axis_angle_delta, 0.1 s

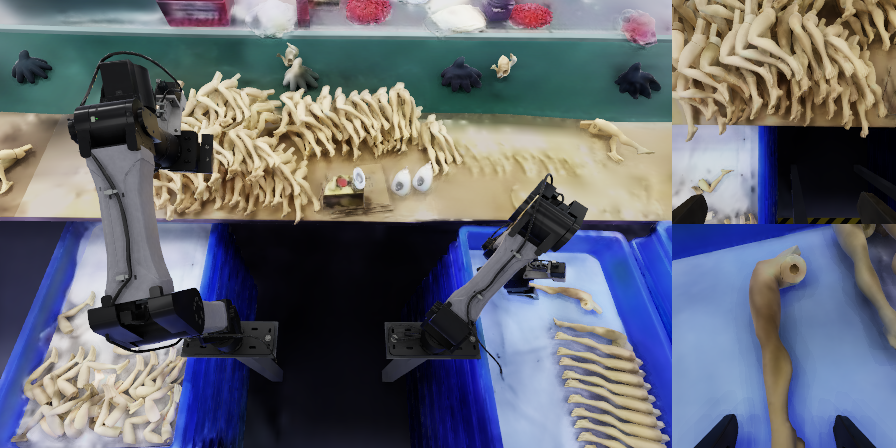R 160 -550 -83, -29 -76 -58, -94 35 1, 60. L 273 276 317, 48 1 -88, 0 -100 -1, 92. Camera -162 -7 884, 46 0 -89, 0 -100 1

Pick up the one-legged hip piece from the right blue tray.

right position: 0.0 0.0 0.0; rotation: -0.42 0.07 -0.91 0.1; gripper: 6.0
